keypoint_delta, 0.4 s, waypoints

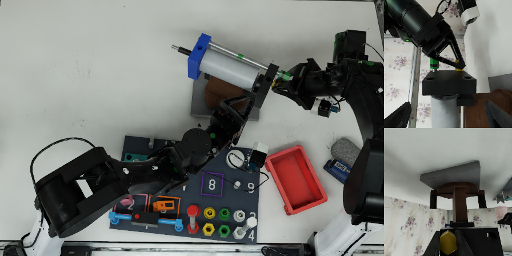R 217 867 425, -65 71 29, -42 -1 -91, 17. L 132 838 354, 71 4 70, -2 100 -4, 89. Camera 990, 1 94 34, 100 -1 0

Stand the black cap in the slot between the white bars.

R500500500493500485507500515 L501504503501502501501493499
